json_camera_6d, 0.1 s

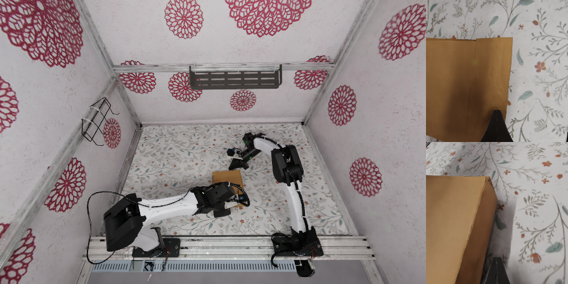R 99 145 987, -72 62 29, -24 -63 74, 0. L 65 288 806, 44 35 83, 16 88 -46, 0. Camera 891, -2 -63 -78
{"right": {"position": [0.099, 0.145, 0.987], "rotation": [-0.645, -0.468, -0.604, -0.241, -0.625, 0.742], "gripper": 0.000}, "left": {"position": [0.065, 0.288, 0.806], "rotation": [0.884, -0.330, -0.331, 0.155, 0.876, -0.457], "gripper": 0.000}}

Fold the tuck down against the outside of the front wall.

{"right": {"position": [0.102, 0.144, 0.990], "rotation": [-0.665, -0.445, -0.599, -0.239, -0.633, 0.736], "gripper": 0.000}, "left": {"position": [0.066, 0.279, 0.802], "rotation": [0.880, -0.338, -0.334, 0.169, 0.880, -0.444], "gripper": 0.000}}
